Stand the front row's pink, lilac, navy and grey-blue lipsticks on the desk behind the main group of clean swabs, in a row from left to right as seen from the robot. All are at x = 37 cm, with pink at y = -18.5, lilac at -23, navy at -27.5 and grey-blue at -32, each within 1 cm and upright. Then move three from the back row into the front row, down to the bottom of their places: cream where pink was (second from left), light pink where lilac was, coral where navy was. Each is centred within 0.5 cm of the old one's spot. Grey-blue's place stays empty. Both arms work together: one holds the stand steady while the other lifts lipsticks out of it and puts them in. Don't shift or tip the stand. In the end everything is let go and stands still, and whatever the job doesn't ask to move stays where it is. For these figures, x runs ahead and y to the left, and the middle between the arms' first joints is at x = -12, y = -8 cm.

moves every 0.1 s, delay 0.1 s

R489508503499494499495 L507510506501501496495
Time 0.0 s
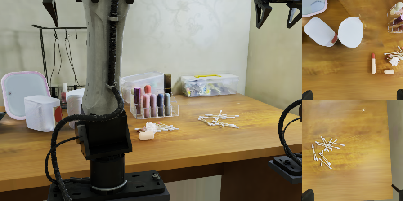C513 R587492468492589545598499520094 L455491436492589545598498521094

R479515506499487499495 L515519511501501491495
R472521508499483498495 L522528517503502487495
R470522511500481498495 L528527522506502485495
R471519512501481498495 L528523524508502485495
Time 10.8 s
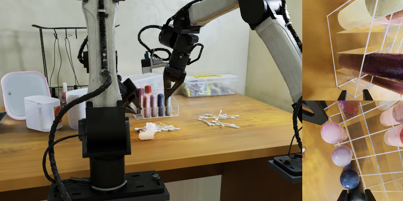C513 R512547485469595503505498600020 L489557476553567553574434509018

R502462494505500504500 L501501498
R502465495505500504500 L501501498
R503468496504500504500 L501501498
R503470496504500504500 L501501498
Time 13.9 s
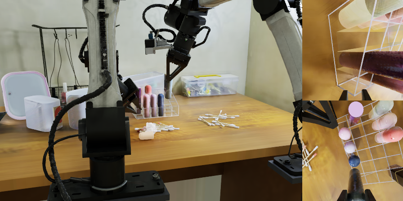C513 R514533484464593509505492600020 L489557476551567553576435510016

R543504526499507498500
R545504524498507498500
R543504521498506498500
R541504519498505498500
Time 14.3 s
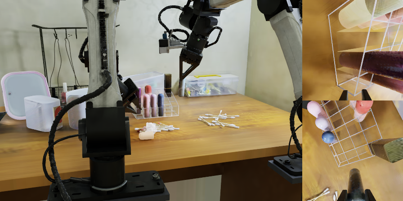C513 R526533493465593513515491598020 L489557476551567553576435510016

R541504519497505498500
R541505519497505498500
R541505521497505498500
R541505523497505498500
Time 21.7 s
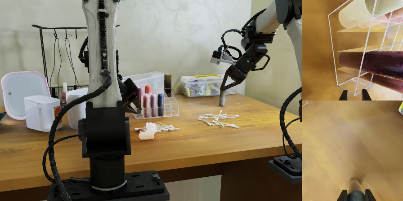C513 R565548516443578524538500593020 L489557476551567553576435509016

R499502496
R500503496500500497500
R501504495500500496500
R502504495500500496500
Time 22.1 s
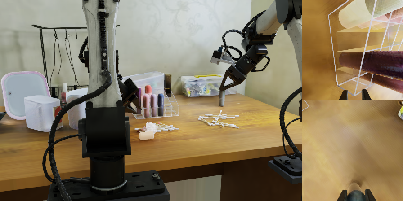C513 R565548517441577524537499593020 L489557476551567553576435509016

R502504495499501496500
R502504495499501495500
R503504494499501495500
R503504494499501495500
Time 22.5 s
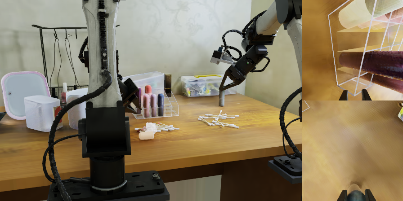C513 R564548517440576525536499593020 L489557476551567553576435509016

R503504494499501495500
R503504494499501495500
R504504494499501494500
R504504494498501494500
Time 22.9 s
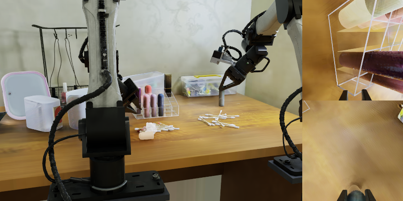C513 R564548517439575525536499593020 L489557476551567553576435509016

R504504494498501494500
R504504494498501494500
R504504494498501494500
R504504494498501494500
R503503495498501494500 L501500500
R502501497498501494500
R502501497498501494518
R502501496498501494518
R500498497499501496511
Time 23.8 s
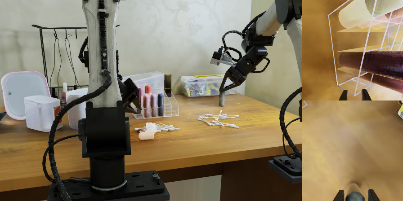C513 R565550517442578524537499593031 L489557476551567553576435509016

R497488497
R496484497
R495484496
R495476497503499500500
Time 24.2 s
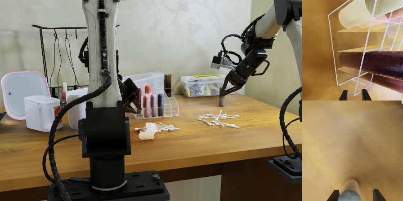C513 R566552517444579524538499593037 L489557476551567553576435509016

R497468498505500501500
R495453497508500502500
R493440496512500502500
R492441496512500502500
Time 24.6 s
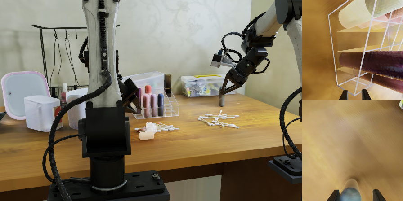C513 R566549517444579526538497592037 L489557476551567553576435509016

R480454488507497499500
R468471480502495496500
R461482474498493494500
R459487470496493493500
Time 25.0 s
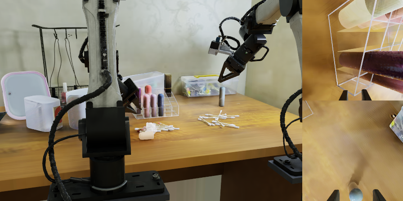C513 R561539514445578529534489594037 L489557476551567553576435509016

R464488470497495492500
R468488472497496492500
R467489471498496492500
R466489471498496492500
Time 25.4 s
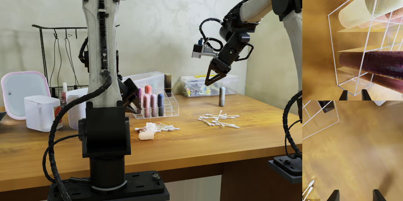C513 R547541506449584519524492597037 L489557476551567553576435509016

R467489471498496492500
R467489471498496491500
R467488472498497491500
R468487474498497492500
